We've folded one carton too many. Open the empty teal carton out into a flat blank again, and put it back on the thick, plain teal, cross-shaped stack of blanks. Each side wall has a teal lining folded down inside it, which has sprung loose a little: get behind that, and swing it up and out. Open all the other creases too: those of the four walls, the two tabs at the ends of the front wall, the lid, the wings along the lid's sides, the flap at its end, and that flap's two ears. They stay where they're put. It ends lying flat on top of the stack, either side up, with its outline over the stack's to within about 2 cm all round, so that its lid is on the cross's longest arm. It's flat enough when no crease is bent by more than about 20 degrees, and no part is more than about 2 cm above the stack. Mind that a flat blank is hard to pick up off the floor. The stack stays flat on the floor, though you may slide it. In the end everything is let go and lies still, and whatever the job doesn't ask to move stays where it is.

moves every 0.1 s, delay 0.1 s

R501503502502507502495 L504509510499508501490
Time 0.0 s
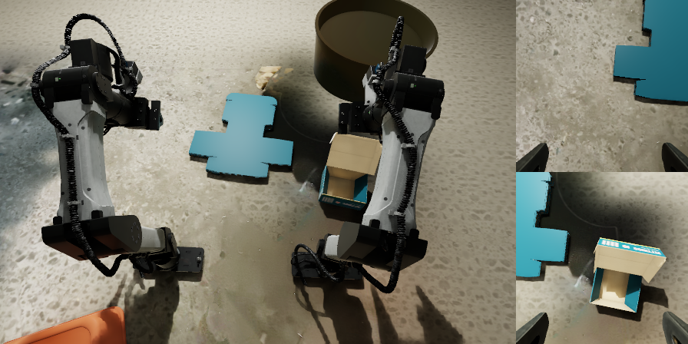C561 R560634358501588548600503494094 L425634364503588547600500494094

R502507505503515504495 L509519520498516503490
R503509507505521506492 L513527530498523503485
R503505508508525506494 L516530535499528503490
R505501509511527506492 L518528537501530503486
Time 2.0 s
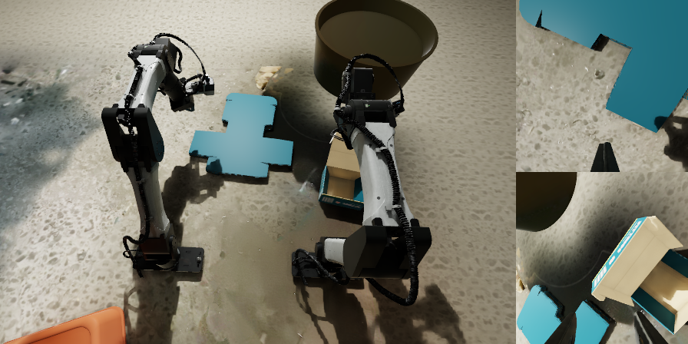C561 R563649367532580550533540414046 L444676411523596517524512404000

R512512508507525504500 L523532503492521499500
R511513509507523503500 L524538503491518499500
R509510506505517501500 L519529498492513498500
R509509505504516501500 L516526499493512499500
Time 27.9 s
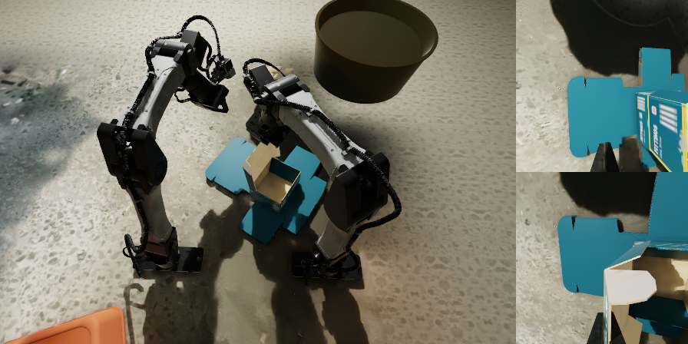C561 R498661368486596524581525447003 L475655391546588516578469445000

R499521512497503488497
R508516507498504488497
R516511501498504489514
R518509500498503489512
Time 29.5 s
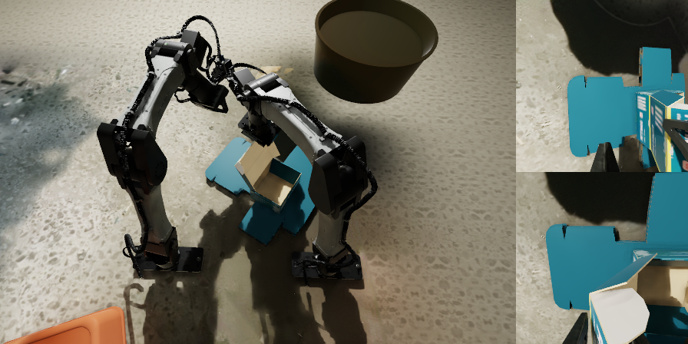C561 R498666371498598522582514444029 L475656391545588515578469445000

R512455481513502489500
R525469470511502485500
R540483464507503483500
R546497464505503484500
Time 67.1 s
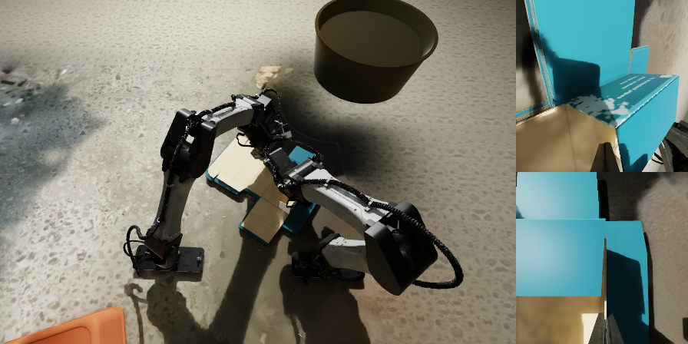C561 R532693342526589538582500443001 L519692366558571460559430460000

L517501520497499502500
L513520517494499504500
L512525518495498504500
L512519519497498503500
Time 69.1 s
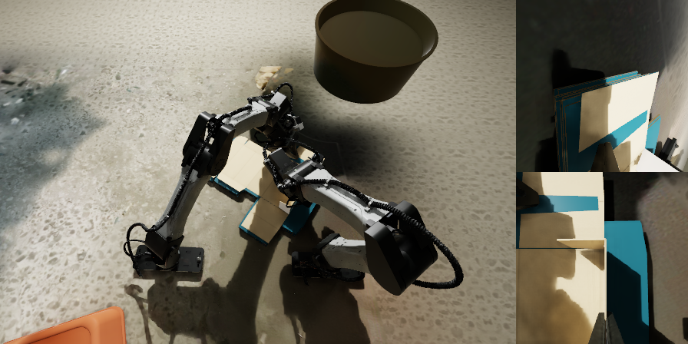C561 R532693342526589538582500443001 L533705380562573473562432460000

L498507517511495504500
L498507517511496504500
L498507517511496504500
L498507517510496504500
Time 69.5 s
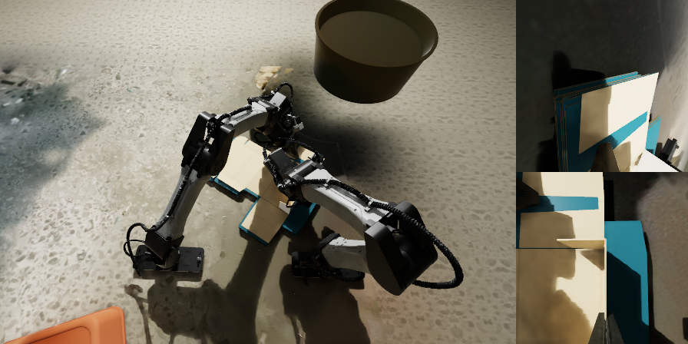C561 R532693342526589538582500443001 L533705381563573473562432460000

L491500513515496511516
L483492510519496517516
L473486506522496522527
L462485503521495525516
L458487499519496525522
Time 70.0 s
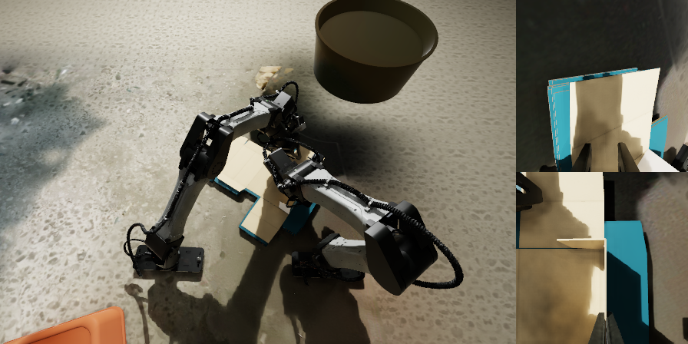C561 R532693342526589538582500443001 L530703379552584485570448451030

L458490495518498525515
L459491492518499525521
L459491488517500524514
L461491490517500523519
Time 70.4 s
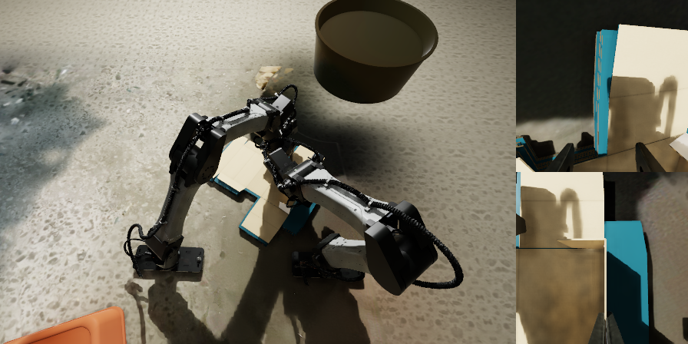C561 R532693342526589538582500443001 L520703375533594495579470447054

L463491494517499522512
R504500498501501500519 L467505495515499518506
R508500496501501500519 L473515496514498514500
R512500494501501500534 L481511502511498509500
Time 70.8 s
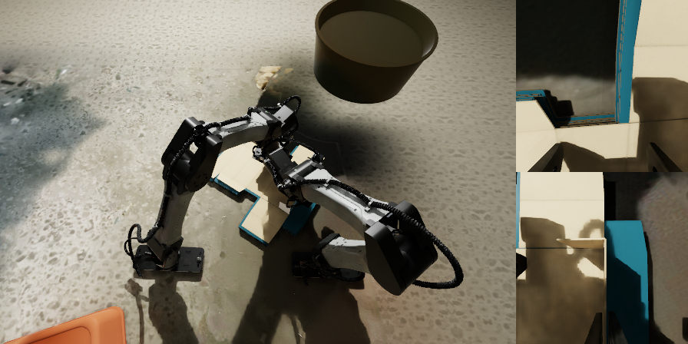C561 R532693342526589538583500444019 L511704370515599507581492442069

R515500493501501499520 L485509505507497507500
R519502489494501503511 L486508504504496506500
R522505486488501506500 L487508503503496505500
R523510481483501509500 L487508503503496505500
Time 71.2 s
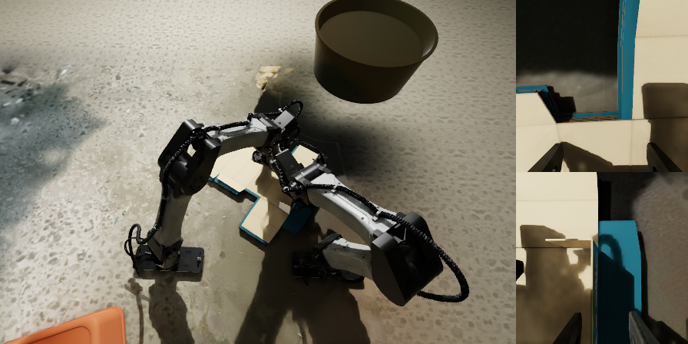C561 R536692341522590536581503442039 L511705370514598511580496441069

R519515477479498510500 L487507503502496505500
R515520474478496511500 L486507503502496505500
R513524473477496512500 L486507503502496505500
R508531473478495511500 L487507503502496505500
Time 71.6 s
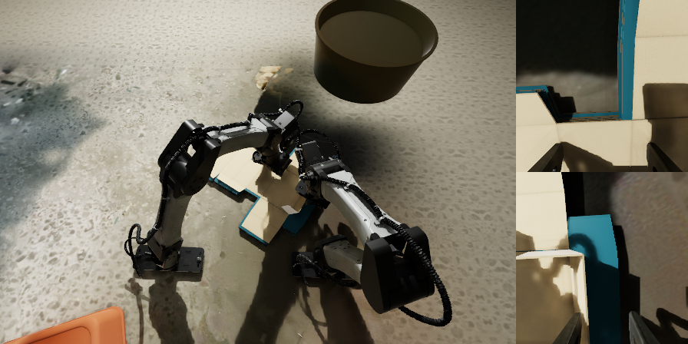C561 R543696338512597522580504440039 L511705370514598511580496441069

R505536473478495511500 L487507503502496505500
R500527479484495508500 L487507503502496505500
R498515488492497505500 L487507503502496505500
R487495494498498503479 L487507503502496505500
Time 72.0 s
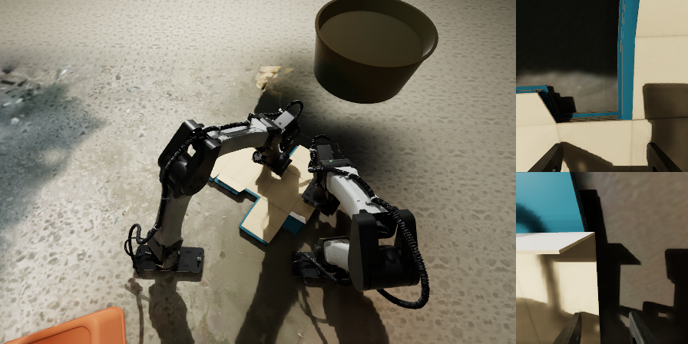C561 R544704332503600504582499442039 L511705370513598511580496441069

R478482493499499502479 L487507503502496505500
R477479493499501501489 L487507503502496505500
R473478489498504502480 L487507503502496505500
R471482482496507502481 L487507503502496505500
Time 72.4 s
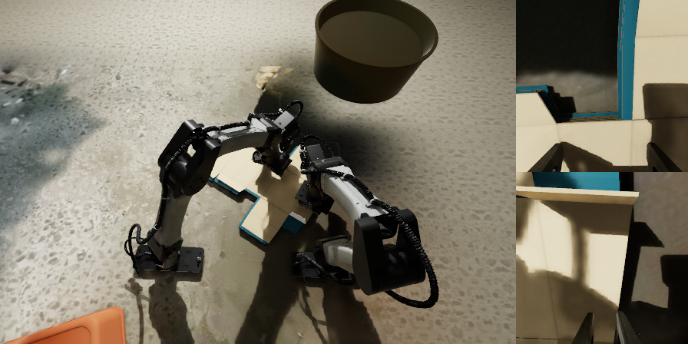C561 R538701331502600504585501448012 L511705370513598512580496441069

R474487479495507502494 L487507503502496505500
R479491476496508501500 L487507503502496505500
R484495474497509501500 L487507503502496505500
R487500474498508500500 L487507503502496505500
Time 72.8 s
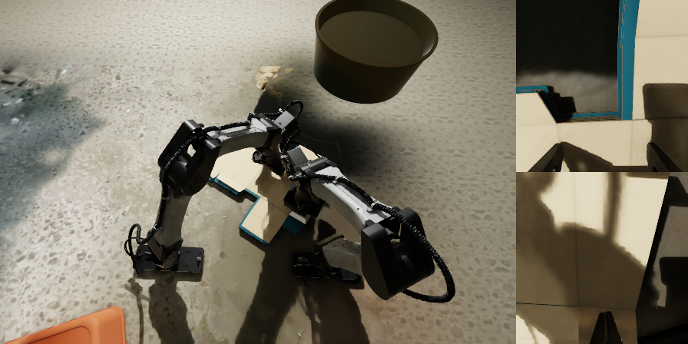C561 R528698326500600502586501449000 L511705370513598512580496441069

R491507473497509500500 L487507503502496505500
R497519475496509498500 L487507503502496505500
R499526480497508498500 L487507503502496505500
R499519490499508499500 L487507503502496505500
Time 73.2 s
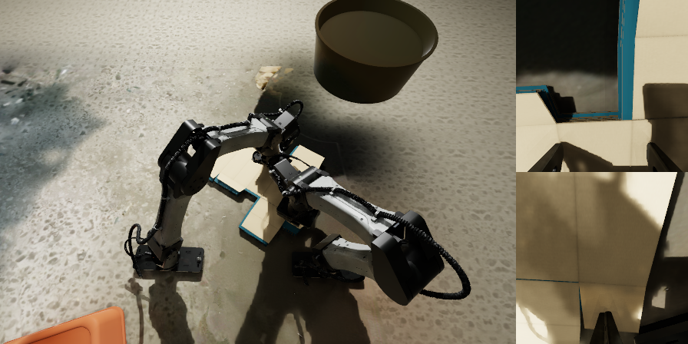C561 R524701319500600500585500448000 L511705370513598512580496441069

R499511498501507501500 L487507503502496505500
R502490507501506501500 L487507503502496505500
R507476510500505500500 L487507503502496505500
R507476508500504500500 L487507503502496504500
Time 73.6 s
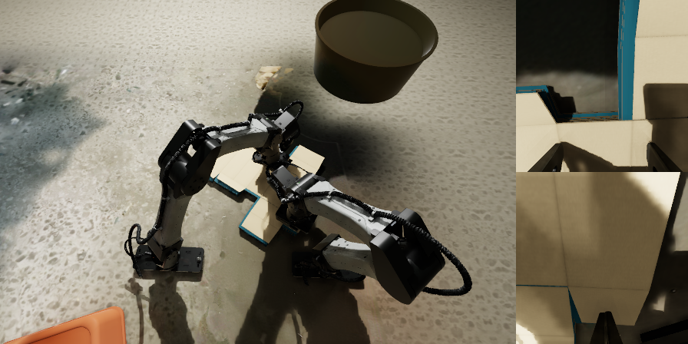C561 R524703318500600501584501445000 L511705370513598512580496441069

R513481517501502498500 L487507503502496504500
R522491521502500496500 L487507503501496504500
R529494530502500494500 L487507503501496505500
R530495536504498493500 L487507503501496505500
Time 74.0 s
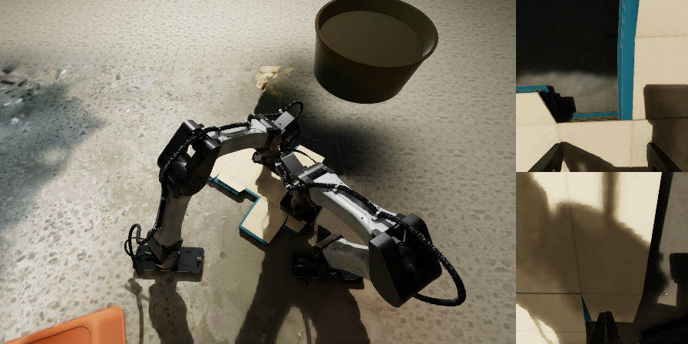C561 R529698325499600503581502441000 L511705370514598512580496441069

R529495541506497493500 L488507503501496505500
R528494545509496493500 L487507503501496505500
R528494548510496493500 L487507503501496505500
R529494550510497493500 L487507503501496505500
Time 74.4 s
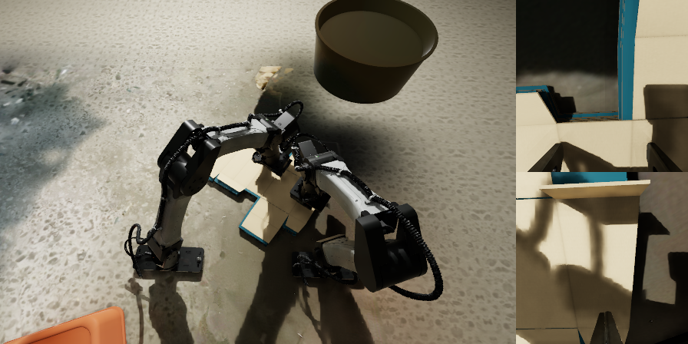C561 R536698333503600505581500441000 L511705370514598512580496441069

R530494550510498493500 L487507503501496505500
R528496548509498494500 L487507503501496505500
R525497544507498495500 L487507503501496505500
R519497534506498496500 L487507503501496505500
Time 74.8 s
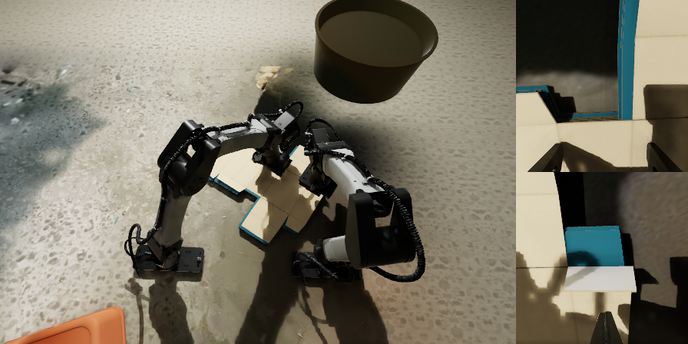C561 R544698345506599509581500442000 L511705370514598512580496441069

R516500529505498497500 L487507503501496505500
R515503524504499497500 L487507503501496505500
R514504522503500497500 L487507503501496505500
R511505520504501497500 L487507503501496505500
